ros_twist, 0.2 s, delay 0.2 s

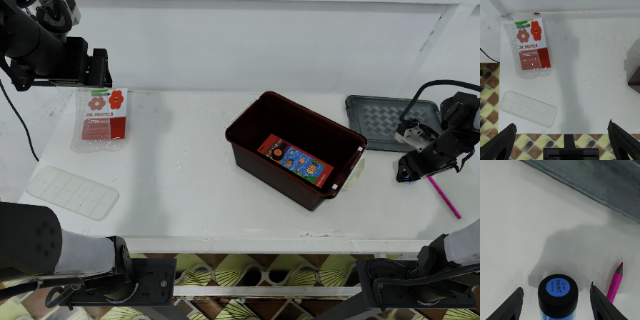R 273 -383 22, 11 4 -99, 34 -94 0, 64. L 267 350 321, 48 0 -88, -2 -100 -1, 92. Camera -130 75 654, 58 -1 -82, 0 -100 2

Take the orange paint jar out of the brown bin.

right_twist: {linear: {x: 0.069, y: -0.018, z: 0.196}, angular: {x: -0.08, y: -0.33, z: 0.07}}
right_gripper: {position: 0.065}
left_twist: {linear: {x: 0.000, y: 0.000, z: 0.000}, angular: {x: 0.00, y: 0.00, z: 0.00}}
left_gripper: {position: 0.092}
